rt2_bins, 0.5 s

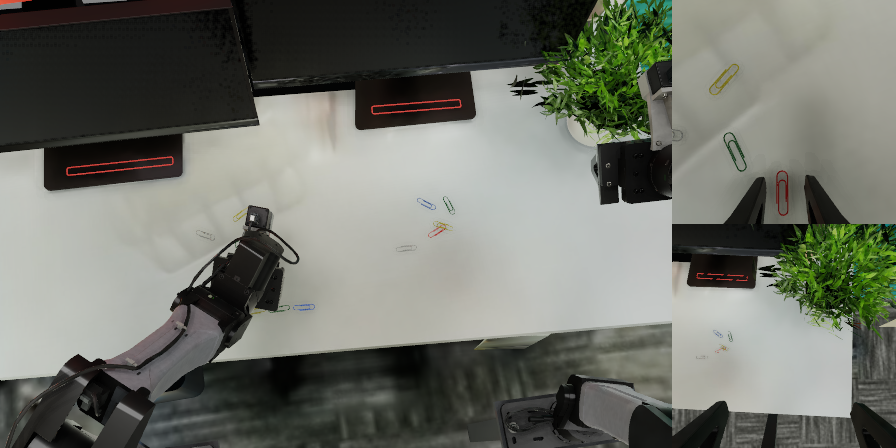R 281 -361 321, 48 -2 -88, -2 -100 2, 92. L 288 119 25, 49 -17 -86, -33 -95 1, 30. Camera 4 37 1120, 29 -4 -95, -13 -99 0

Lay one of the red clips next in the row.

0 128 128 128 128 128 128 0 128 128 128 128 127 128 172
